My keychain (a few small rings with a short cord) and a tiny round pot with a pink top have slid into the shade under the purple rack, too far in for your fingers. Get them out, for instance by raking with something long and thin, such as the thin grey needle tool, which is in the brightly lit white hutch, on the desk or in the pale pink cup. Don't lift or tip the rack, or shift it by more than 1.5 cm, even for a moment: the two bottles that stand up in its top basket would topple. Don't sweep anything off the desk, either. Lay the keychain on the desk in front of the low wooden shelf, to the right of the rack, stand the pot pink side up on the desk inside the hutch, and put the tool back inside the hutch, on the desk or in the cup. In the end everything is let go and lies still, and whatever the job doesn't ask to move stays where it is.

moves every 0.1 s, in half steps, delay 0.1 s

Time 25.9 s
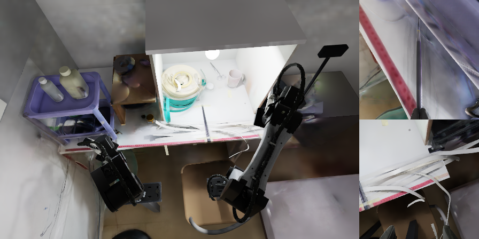C561 R581671347514588546596499472048 L401727344442562552550476583003

L535490525500570512498
L527488524500568512498
L525486524502566512498
L518488519500562512498
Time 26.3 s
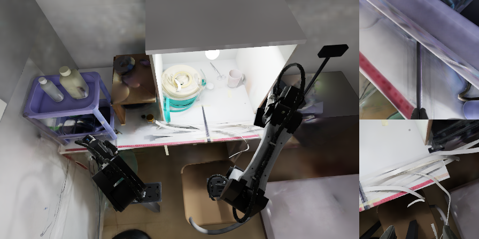C561 R581671347514588546596499472048 L402727345454561564570480568003

L512488518498560512498
L514490518499546510498
L520490517501534506498
L522494513503524505498
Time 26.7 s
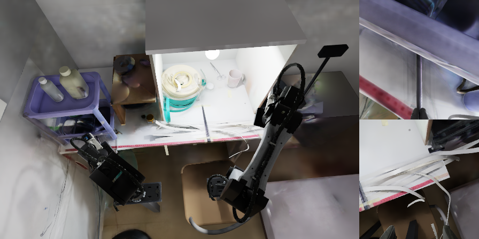C561 R581671347514588546596499472048 L401726346465561571583485554003

L517494510504516503498
L513492510506512501498
L511492510506510501498
L507492507504508501498
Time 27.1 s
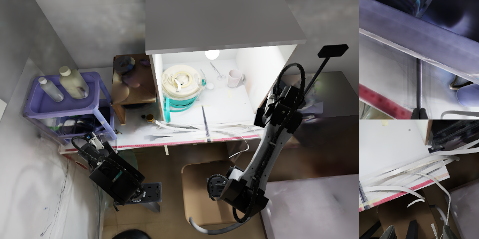C561 R581671347514588546596499472048 L403726347469561573586486549003

L503494505504506501498
L502496502
L498496502
hold
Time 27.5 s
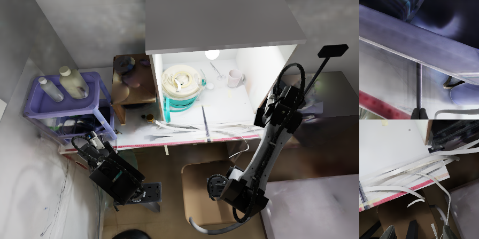C561 R581671347514588546596499472048 L404726347472560575588485545003

L496498499
L496498499
hold
hold
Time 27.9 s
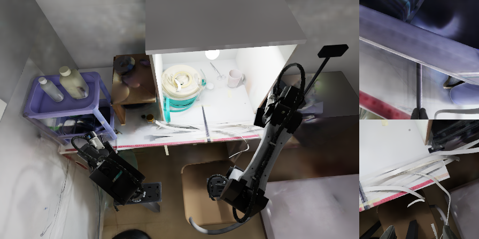C561 R581671347514588546596499472048 L404725347472560575588485545003

hold
L501510496490498497498
L503520490481496493498
L503524490475496490498
L504528488473496488498
L504526488476494487498
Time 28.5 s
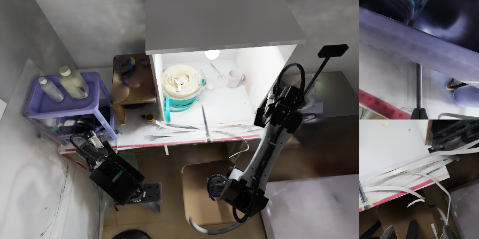C561 R581671347514588546596499472048 L403726347472564572587486547003

L504524488476492487498
L506522489484486488498
L506520487490480486498
L504522482494470487498
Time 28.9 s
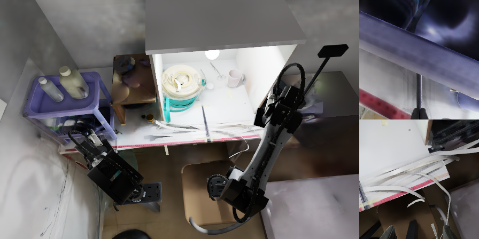C561 R581671347514588546596499472048 L402726348472570566585486551003

L501522480496462487498
L499520480498456488498
L495516479499452490498
L489510480503452492498
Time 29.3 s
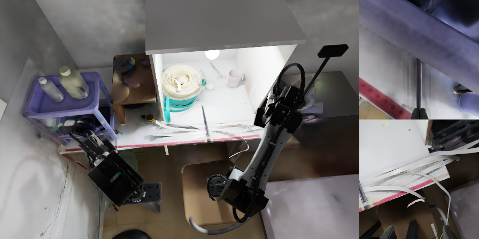C561 R581671347514588546596499472048 L403728347466571561576482563003

L489512478503450494498
L487512476503450494498
L489510476503450496498
L487510474503450496498
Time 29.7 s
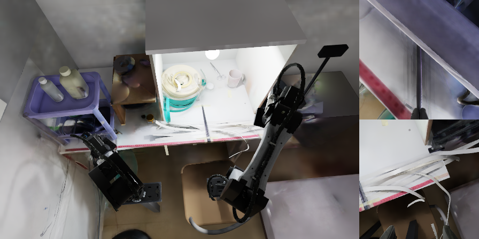C561 R581671347514588546596499472048 L401728347457571556562479575003

L488510472503454496498
L486510472503452496498
L486510472505452497498
L487508474504452499498
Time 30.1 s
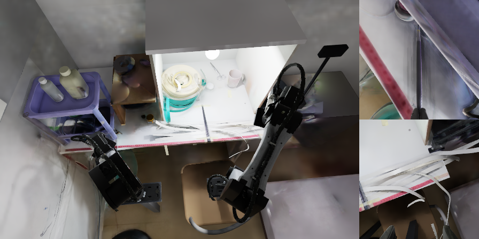C561 R581671347514588546596499472048 L400728346449571550549476584003

L485506476504450499498
L489506480504458499498
L490502486504464499498
L491500489504472499498
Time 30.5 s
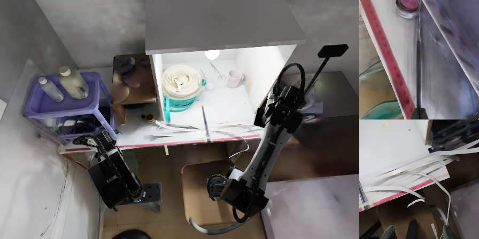C561 R581671347514588546596499472048 L400728345443570543533472590003

L495500493503476496498
L497504490500482498498
L498506488496486497498
L498510484494490499498
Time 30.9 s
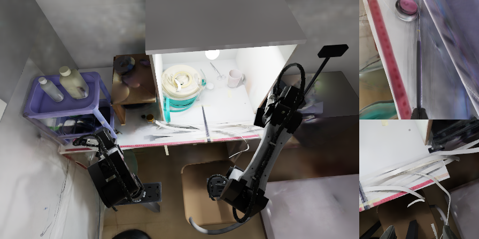C561 R581671347514588546596499472048 L399727346440569541526467591003

L498510486494490499498
L498508486494492499498
L498508486494492501498
L498506488494494501498
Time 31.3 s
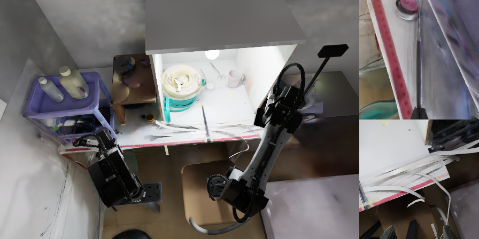C561 R581671347514588546596499472048 L399727346440569540524468592003

L499506492496496501498
L501504494
hold
hold
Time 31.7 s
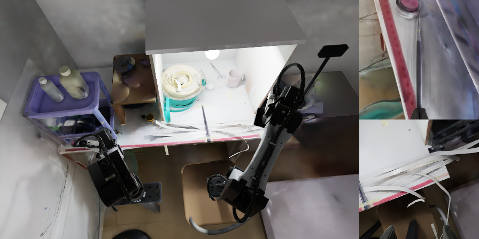C561 R581671347514588546596499472048 L399728344438570537522470593003

hold
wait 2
L507496505501518508498
L513492508502536516498
L518492502501556520498
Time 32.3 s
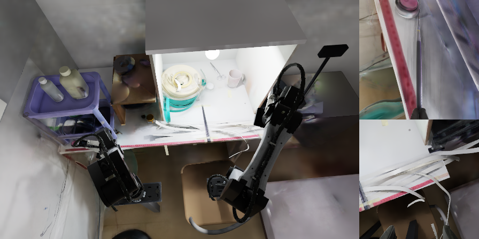C561 R581671347514588546596499472048 L399728344439569538525471592003

L518490501501570522498
L513488496501576522498
L519490497501584520498
L516484498501588520498
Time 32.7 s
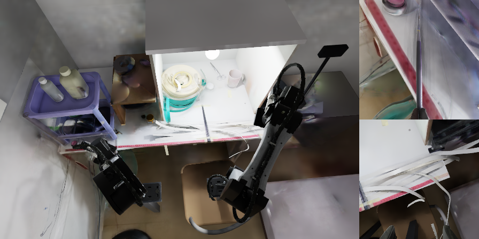C561 R581671347514588546596499472048 L400729339445566551548475584003

L516476504503590523498
L522480503505592523498
L526480504505592521498
L528484502507590519498
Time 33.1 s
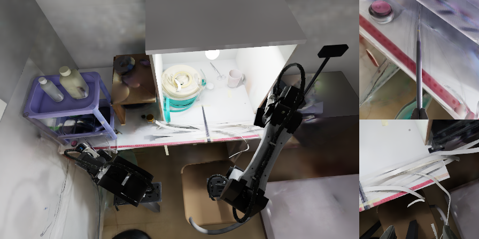C561 R581671347514588546596499472048 L397728334461564566576482563003

L532484500510590518498
L532482500512586516498
L533482498514582516498
L533480496516578514498
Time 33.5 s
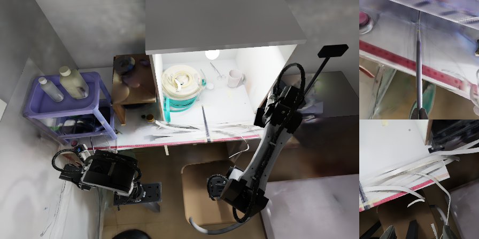C561 R581671347514588546596499472048 L396727331482563575594488533003

L533480495518574513498
L529478496519570509498
L529476496519566509498
L521480497515560508498
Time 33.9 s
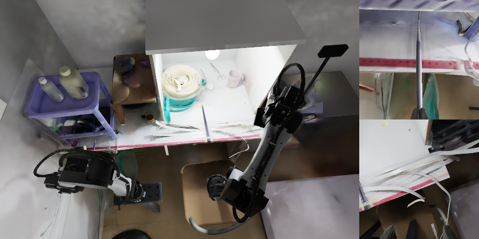C561 R581671347514588546596499472048 L394727328500563578600495504003

L515486496513554506498
L505494497507548507498
L497502494503544508498
L507500495501530504498
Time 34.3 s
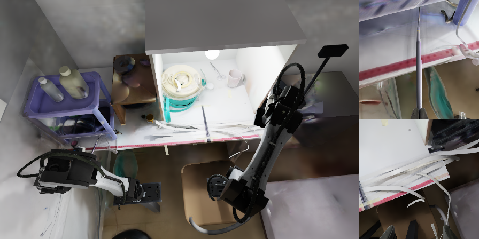C561 R581671347514588546596499472048 L389727327516564575597505475003

L520496499505520497498
L530494500505510491498
L528492502508504489498
L524492503508502489498
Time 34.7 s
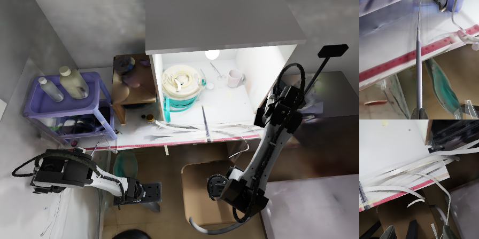C561 R581671347514588546596499472048 L388728326519566572594508467003

L522492505508500487498
L519492507508500487498
L513492508507498491498
L507492507507498495498
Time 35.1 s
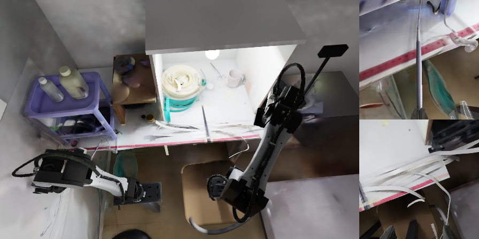C561 R581671347514588546596499472048 L391728326523565573594505466003

L501494504
L502496502
hold
hold
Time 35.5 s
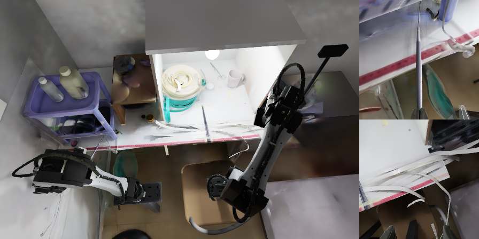C561 R581671347514588546596499472048 L391727327523563574594504467003

hold
hold
L506508499494500501498
L510514497488498502498
L508514499483498504498
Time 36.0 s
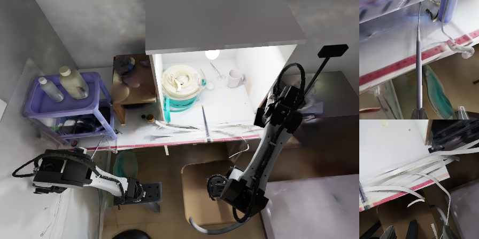C561 R581671347514588546596499472048 L392727327524562575594503467003

L498510498482498510498
L491504507486500512498
L492502513488498512498
L495502520491498509498
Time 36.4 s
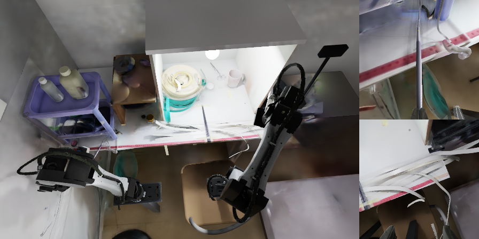C561 R581671347514588546596499472048 L394728328524565572595502467003

L495502522493498509498
L493500521493498509498
L493500521495498509498
L493498523494498511498
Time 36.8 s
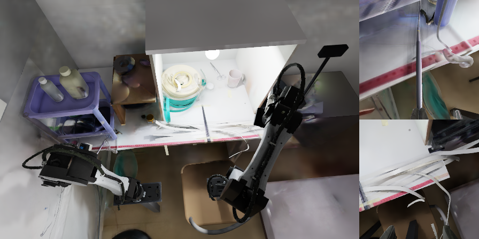C561 R581671347514588546596499472048 L396729332524566571594501467003

L490498525494496511498
L490498527494496511498
L490498529496496512498
L490498531496496512498
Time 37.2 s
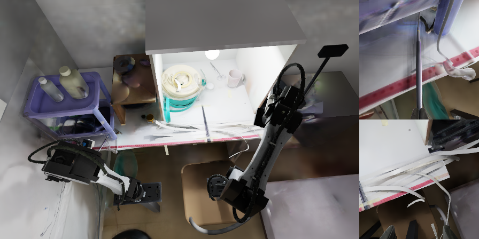C561 R581671347514588546596499472048 L398729336524567570594501466003

L489496533496496512498
L489494535496496512498
L489494537496496512498
L491494537497496510498
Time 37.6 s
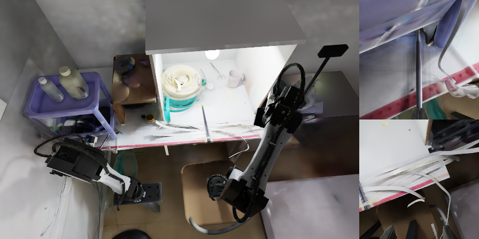C561 R581671347514588546596499472048 L400729341525568570594501466003

L491492537497496510498
L487492524497496510498
L482494514496496512498
L479496505498496512498
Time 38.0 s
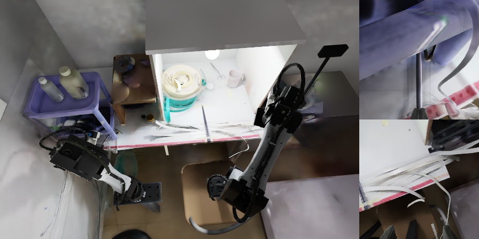C561 R581671347514588546596499472048 L402728345527568569594499465003

L479496503498496514498
L479494503498496514498
L481494503498496512498
L481494503498498512498
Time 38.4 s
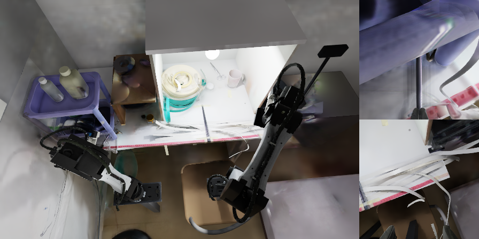C561 R581671347514588546596499472048 L401728346525569569594500466003

L488498502499498508498
L492500501
hold
hold
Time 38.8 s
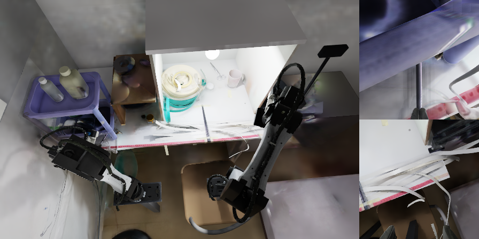C561 R581671347514588546596499472048 L399728346521570568594504467003

hold
hold
L498500502498492498498
L494500503495484495498
L495500507493472493498
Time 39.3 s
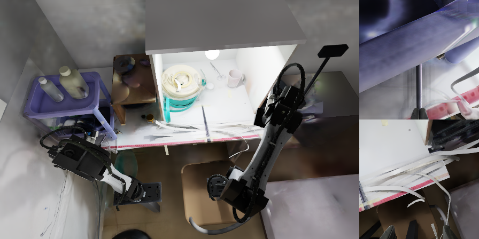C561 R581671347514588546596499472048 L399728346520570568595504469003

L497498510493462489498
L499498510496456485498
L493498509498452486498
L491498509500450484498
